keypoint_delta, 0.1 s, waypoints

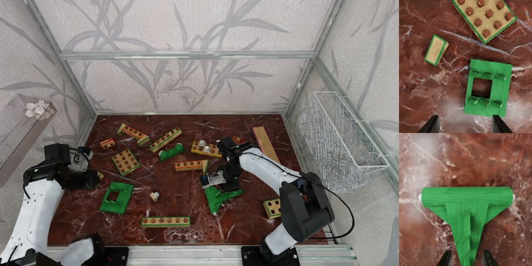R 86 776 362, -25 97 -6, -23 0 97, 29. L -413 705 359, 0 91 42, 100 0 0, 49. Camera 876, 0 77 64, 100 1 0

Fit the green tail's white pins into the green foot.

R497518499498501507501500498 L500500500495500499504499499
